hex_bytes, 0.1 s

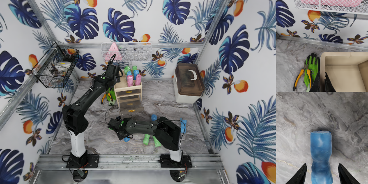R -99 846 288, -9 97 21, 88 -2 47, 58. L -190 612 636, -16 57 81, 98 1 18, 8. Camera 886, 0 78 62, 100 0 0

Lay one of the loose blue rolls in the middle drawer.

7F77FE83F800800800662800800800800800800FFF
